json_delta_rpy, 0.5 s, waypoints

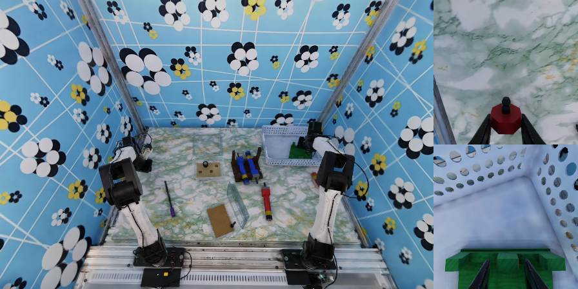R 575 -445 43, 52 -20 -83, -36 -93 0, 39. L 404 452 44, 26 -4 -96, -18 -98 0, 29. Camera -124 65 896, 64 1 -77, 1 -100 0

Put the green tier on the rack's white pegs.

{"right": {"position": {"x": 5.5, "y": -2.7, "z": -2.5}, "rotation": {"roll": 0.1, "pitch": -1.2, "yaw": -0.1}}, "left": {"rotation": {"roll": -0.3, "pitch": -0.1, "yaw": -0.4}, "grip": 0.00}}
